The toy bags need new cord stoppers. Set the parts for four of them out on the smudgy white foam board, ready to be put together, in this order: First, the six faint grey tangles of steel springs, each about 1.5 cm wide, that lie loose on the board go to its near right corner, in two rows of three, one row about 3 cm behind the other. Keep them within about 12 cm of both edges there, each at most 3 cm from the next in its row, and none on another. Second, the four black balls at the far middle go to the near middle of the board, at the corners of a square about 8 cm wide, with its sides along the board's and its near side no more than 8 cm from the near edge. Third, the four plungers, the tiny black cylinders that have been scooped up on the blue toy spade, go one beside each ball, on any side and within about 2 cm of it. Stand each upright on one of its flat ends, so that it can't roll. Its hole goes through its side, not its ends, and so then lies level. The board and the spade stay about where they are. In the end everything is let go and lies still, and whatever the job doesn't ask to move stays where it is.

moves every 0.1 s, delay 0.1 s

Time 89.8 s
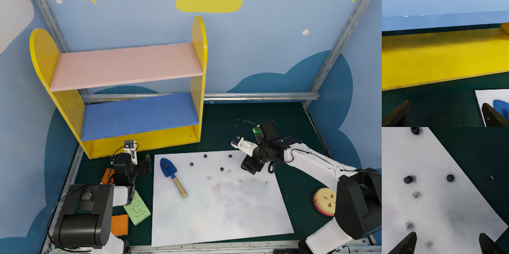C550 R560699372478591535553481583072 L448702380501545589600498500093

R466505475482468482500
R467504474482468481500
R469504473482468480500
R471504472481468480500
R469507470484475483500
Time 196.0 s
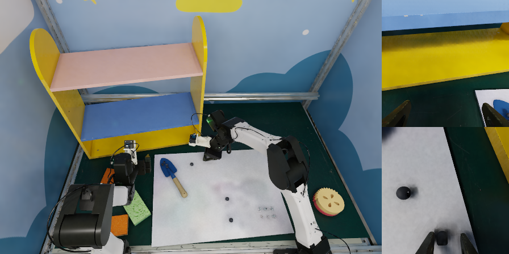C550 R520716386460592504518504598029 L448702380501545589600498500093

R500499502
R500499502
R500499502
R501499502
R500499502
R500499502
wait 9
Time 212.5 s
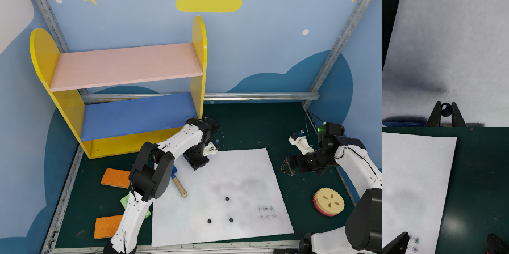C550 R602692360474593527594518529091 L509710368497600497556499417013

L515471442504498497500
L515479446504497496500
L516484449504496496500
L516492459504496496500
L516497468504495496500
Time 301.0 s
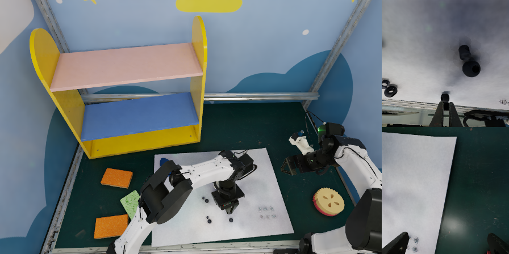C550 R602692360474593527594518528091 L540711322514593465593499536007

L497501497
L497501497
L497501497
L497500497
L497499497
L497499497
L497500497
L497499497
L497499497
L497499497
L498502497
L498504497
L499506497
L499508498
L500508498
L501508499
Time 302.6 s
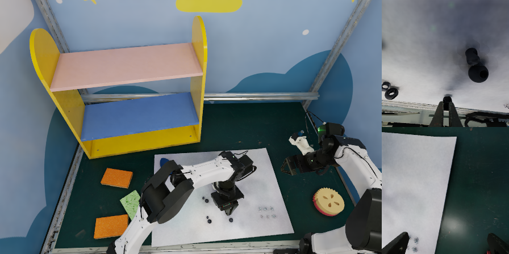C550 R602692360474593527594518528091 L540712322513592464593501536007

L503507499
L504506500
L504506500
L503506500
L503504500
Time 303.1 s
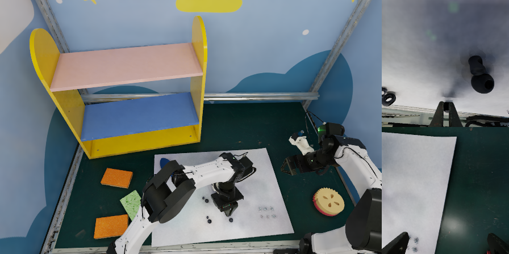C550 R602692360474593527594518528091 L540714321512592463593502536007

L502503500
L502502499
L502502499
L502502499
L502502500
L502502500
L502501500
L501501499
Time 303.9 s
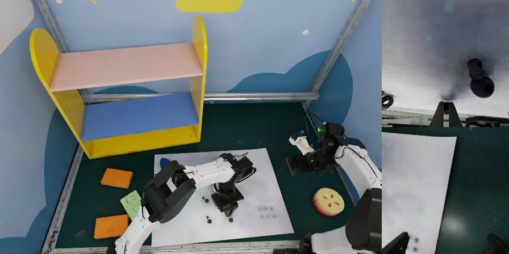C550 R602692360474593527594518528091 L540715321513592464593501536007

L501501500
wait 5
L501501500500500500523
L501501500500500500523
L501500500500500500513
hold
hold
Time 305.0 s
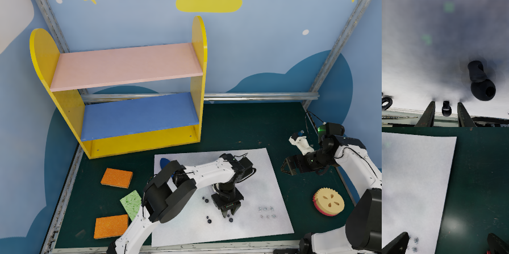C550 R602692360474593527594518528091 L540715321513592463593502536029

hold
L500490502
L499481505
L496463511504502499500
L493449515508504498500
L482438519514508498500
L470428524519510498500
L453430529523512497511
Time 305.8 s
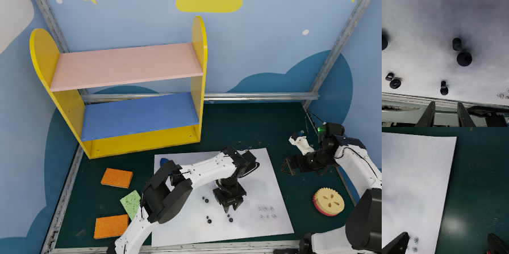C550 R602692360474593527594518528091 L540705324512594467595499532029

L441439531525512497511
L428460528525513499517
L422479524525514501511
L424490524526515500517
L429492528528515498512
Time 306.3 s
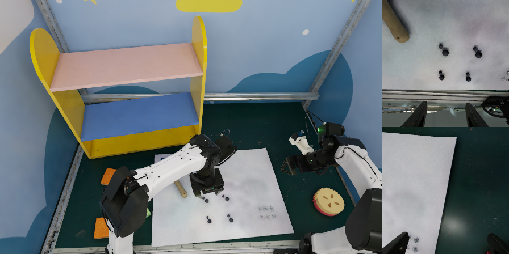C550 R602692360474593527594518528091 L516688330513598488598490519053

L433490532530516496517
L434488533530516496511
L435489532531517496517
L435489531530518497512
L438490530527516499515
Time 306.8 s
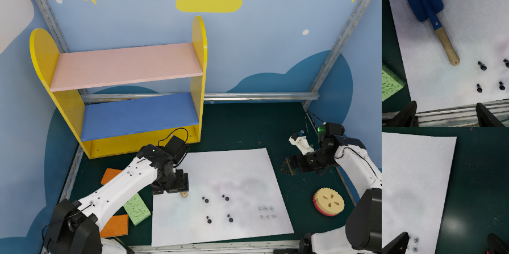C550 R602692360474593527594518528091 L487688335517598511598483503080

L441490529523515500510
L453492524517513500505
L462493519513512500500
L474494515510511500500
L480495513509509501500
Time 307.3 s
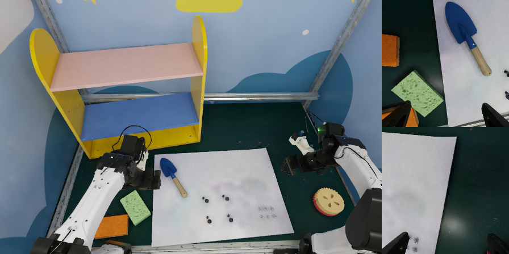C550 R602692360474593527594518528091 L464688341519595525598482494092

L489499510508508501500
L494502509507506501500
L497501508507504501500
L497498510507502500500
L497495510507501500500
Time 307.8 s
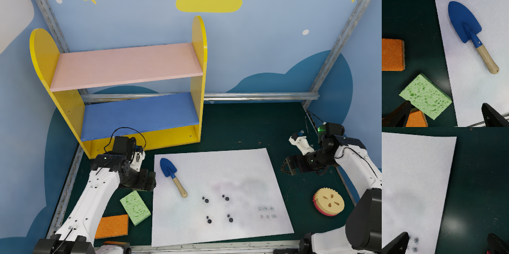C550 R602692360474593527594518528091 L461690341521595525598482488092

L497494510507501501500
L497494509507501501500
L497494509507501501500
L497495509506501501500
L497495509506501501500
L497494509506501501500
L497495509506501501500
L497494509506501501500
L497494509507501501500
L497494509507501501500
L497494509506501501500
L497494509506501501500
L497494509506501501500
L497494508506501501500
L497494509506501501500
L497494509506501501500
L497494509506501501500
L497494509506501501500
L497494509506501501500
L497494508506500501500
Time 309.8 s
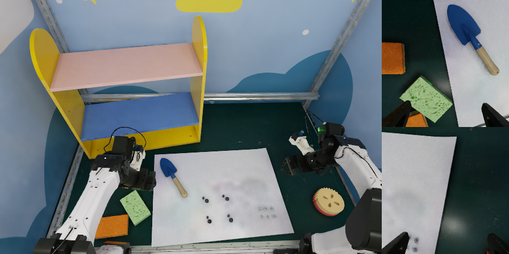C550 R602692360474593527594518528091 L461690342521594526597482486092

done
